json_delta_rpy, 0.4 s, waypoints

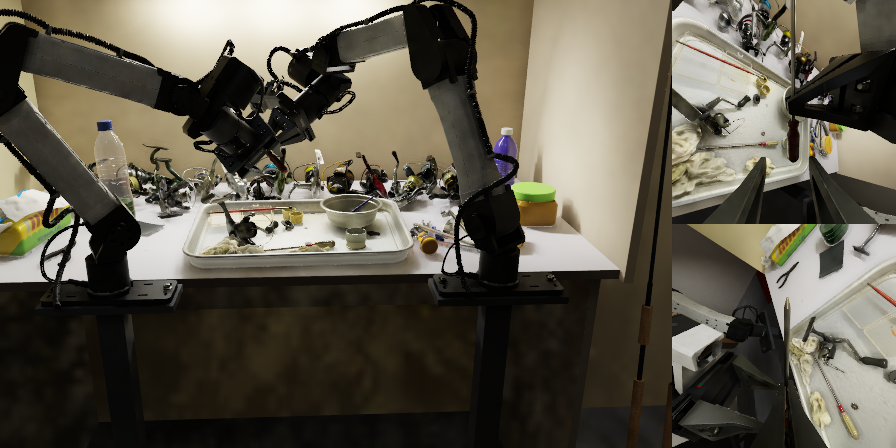R 260 74 198, -34 74 -59, 66 -26 -71, 3. L 197 66 183, 70 -44 -57, 10 -73 68, 44. Camera -938 -5 470, 94 -4 -34, -5 -100 0

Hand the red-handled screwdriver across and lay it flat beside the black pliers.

{"right": {"position": {"x": 1.0, "y": 0.0, "z": -2.0}, "rotation": {"roll": -0.4, "pitch": -0.1, "yaw": 0.0}, "grip": 0.00}, "left": {"position": {"x": 3.0, "y": -1.3, "z": 5.6}, "rotation": {"roll": -1.0, "pitch": -1.0, "yaw": 0.5}}}
